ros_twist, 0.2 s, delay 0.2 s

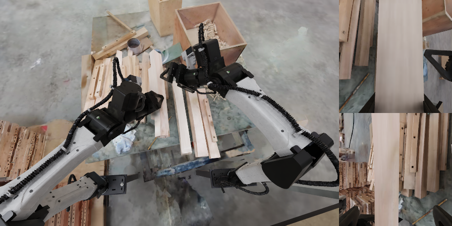R 377 -25 257, 37 66 -65, 4 -71 -70, 94. L 307 37 226, 56 -55 -62, 6 -71 70, 48. Camera 57 12 735, 36 -4 -93, -5 -100 2

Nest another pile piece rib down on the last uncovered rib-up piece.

right_twist: {linear: {x: 0.001, y: 0.002, z: 0.000}, angular: {x: 0.00, y: 0.00, z: 0.00}}
right_gripper: {position: 0.094}
left_twist: {linear: {x: -0.002, y: -0.002, z: 0.002}, angular: {x: 0.00, y: -0.01, z: -0.02}}
left_gripper: {position: 0.005}
